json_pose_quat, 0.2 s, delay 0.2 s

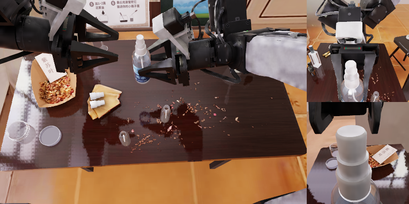R 316 5 173, -1 97 -23, 100 0 -3, 37. L 308 63 241, 1 -97 -23, -100 -1 1, 48. Camera 49 -2 551, 42 -2 -91, -3 -100 2
{"right": {"position": [0.316, 0.005, 0.173], "rotation": [0.448, -0.560, -0.549, -0.429], "gripper": 0.037}, "left": {"position": [0.308, 0.063, 0.241], "rotation": [0.438, 0.562, -0.549, 0.437], "gripper": 0.048}}

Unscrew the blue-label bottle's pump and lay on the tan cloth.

{"right": {"position": [0.310, 0.005, 0.183], "rotation": [0.465, -0.539, -0.550, -0.435], "gripper": 0.026}, "left": {"position": [0.309, 0.060, 0.250], "rotation": [0.456, 0.545, -0.539, 0.452]}}
